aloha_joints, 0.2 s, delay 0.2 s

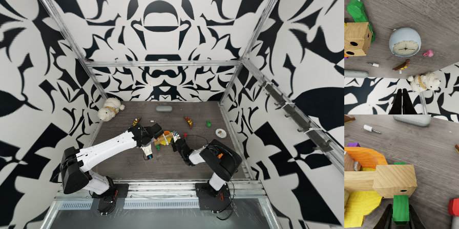R joints 41 99 25 41 17 7, 319 -88 27, 79 31 -53, 39 -92 5, 22. L joints -52 94 79 -68 -34 106, 261 123 164, 47 30 -83, -45 89 7, 0. Camera -54 -57 801, 63 -1 -78, -1 -100 1
[-0.906, 1.638, 1.377, -1.191, -0.591, 1.844, 0.00, 0.715, 1.733, 0.436, 0.708, 0.303, 0.130, 0.24]

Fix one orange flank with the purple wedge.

[-0.906, 1.638, 1.377, -1.191, -0.592, 1.844, 0.00, 0.892, 1.734, 0.558, 0.477, 0.720, 0.504, 0.00]
